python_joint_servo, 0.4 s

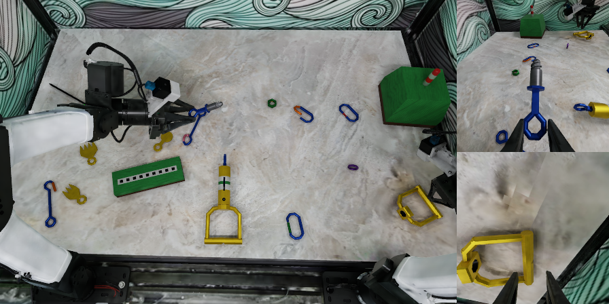R joints -41 90 54 -53 -1 -67, 203 -480 48, 2 0 -100, 42 -91 1, 28. L joints -10 102 52 6 60 44, 360 91 127, 19 -92 -33, -98 -18 -8, 25. Camera -2 -18 698, 42 3 -91, 2 -100 -2
right.servo_j([-0.715, 1.579, 0.949, -0.924, -0.015, -1.162])
right.gripper.move(0.028)
left.servo_j([-0.179, 1.786, 0.915, 0.108, 1.048, 0.776])
left.gripper.move(0.025)

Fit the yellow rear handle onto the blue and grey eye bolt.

right.servo_j([-0.708, 1.640, 0.882, -0.821, -0.005, -1.147])
right.gripper.move(0.027)
left.gripper.move(0.000)
